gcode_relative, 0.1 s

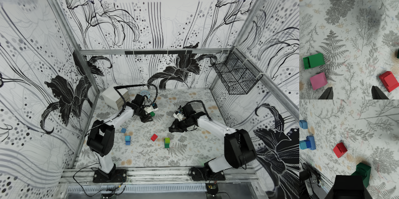R 258 -104 110, 2 64 -77, -1 -77 -64, 31. L 348 50 133, 15 -57 -81, -95 -32 5, 48. Camera -119 54 906, 64 0 -77, -2 -100 -1

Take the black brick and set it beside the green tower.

T1 G91 G1 X-0.9 Y-17.4 Z-8.9 A-6.6 B0.0 C0.0 S0.0
T2 G91 G1 X18.1 Y3.6 Z-9.7 A3.9 B1.3 C4.5 S47.7
